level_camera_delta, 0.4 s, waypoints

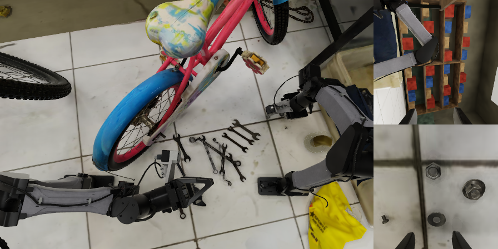R 427 844 235, 0 100 -5, -18 5 98, 41. L 57 533 -33, 91 -25 33, -25 -97 -5, 40. Camera 881, 1 98 21, 100 -1 0

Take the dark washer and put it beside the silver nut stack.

R500438503504500500502 L500500500500500500501
